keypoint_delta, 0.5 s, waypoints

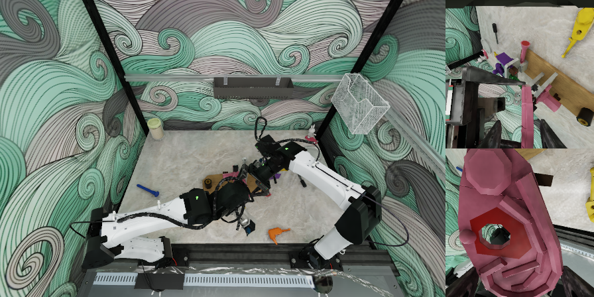R 84 645 344, -67 71 -22, 74 59 -34, 88. L 71 625 305, 51 65 56, -67 71 -22, 44. Camera 861, 0 76 65, 100 0 0

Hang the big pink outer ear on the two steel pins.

R499500500531524484473477513 L501510502503498499498505497
